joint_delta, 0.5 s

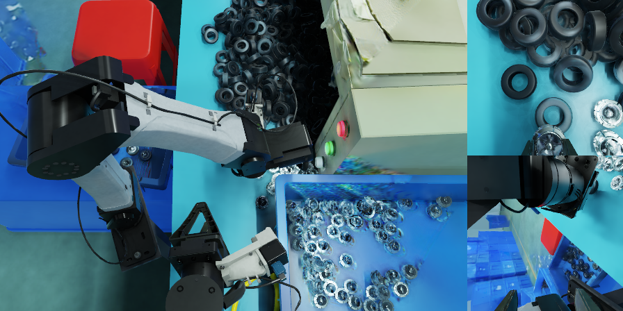R joints 66 66 38 5 -3 76, 146 117 212, 33 86 -39, 6 -43 -90, 47. L joints -9 92 47 -37 -32 -71, 287 276 50, 20 51 -84, 90 -43 -4, 22. Camera 142 -8 744, 14 36 -92, 93 -37 0

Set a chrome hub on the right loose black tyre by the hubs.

R532552446622528569501 L503500504511485488489
